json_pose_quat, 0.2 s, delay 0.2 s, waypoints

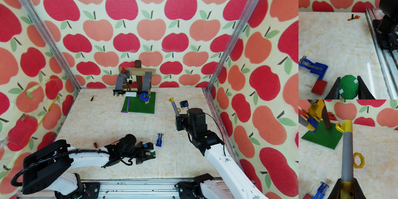R 316 -220 204, 80 21 -56, 25 -97 0, 20. L 152 -72 82, 5 -87 -48, -100 -5 -1, 28. Camera -59 -56 798, 65 0 -76, 0 -100 0
{"right": {"position": [0.316, -0.220, 0.204], "rotation": [0.061, -0.877, -0.112, -0.464], "gripper": 0.020}, "left": {"position": [0.152, -0.072, 0.082], "rotation": [0.348, 0.624, -0.593, 0.372], "gripper": 0.028}}

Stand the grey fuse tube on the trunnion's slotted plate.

{"right": {"position": [0.315, -0.223, 0.203], "rotation": [0.057, -0.875, -0.109, -0.467], "gripper": 0.000}, "left": {"position": [0.139, -0.068, 0.059], "rotation": [0.348, 0.624, -0.601, 0.359], "gripper": 0.000}}
